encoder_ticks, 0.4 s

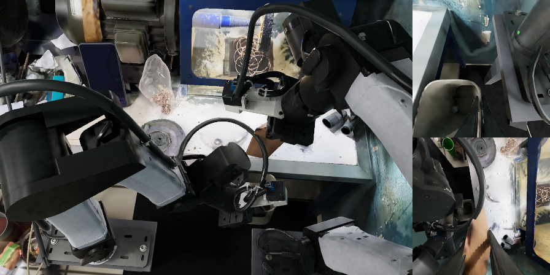R joints 21 68 65 -75 -11 -61, 193 -104 187, 14 25 -96, 99 -13 11, 22. L joints -61 97 21 27 25 19, 93 -109 3, -8 -74 -67, -100 3 8, 4. Camera -85 -8 680, 46 3 -89, 7 -100 0
2285,2817,2784,1200,1928,1349,22,1351,3150,2291,2360,2337,2259,4

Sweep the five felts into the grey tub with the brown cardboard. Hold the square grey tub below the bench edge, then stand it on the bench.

2396,2882,2785,1328,2028,1458,0,1416,3108,2217,2350,2374,2318,0
